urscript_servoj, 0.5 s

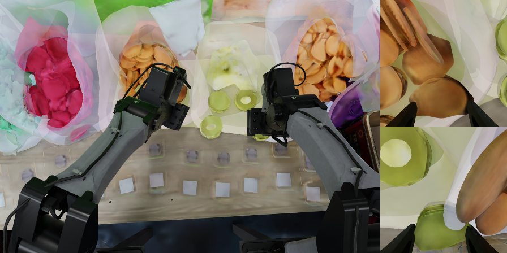R joints 3 102 65 -45 2 8, 340 -214 31, 14 -1 -99, -10 -99 0, 63. L joints -25 110 75 -30 2 4, 401 40 46, 36 -20 -91, -49 -87 0, 66. Camera 149 -6 761, 27 -1 -96, -5 -100 -1
servoj([0.0477, 1.7720, 1.1339, -0.7791, 0.0351, 0.1430]) # right
rq_move(81) # right
servoj([-0.4405, 1.9150, 1.3026, -0.5254, 0.0398, 0.0654]) # left
rq_move(71) # left

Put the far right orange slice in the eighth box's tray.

servoj([0.0477, 1.7720, 1.1331, -0.7791, 0.0351, 0.1430]) # right
rq_move(80) # right
servoj([-0.4390, 1.9528, 1.3003, -0.4887, 0.0473, 0.0631]) # left
rq_move(66) # left
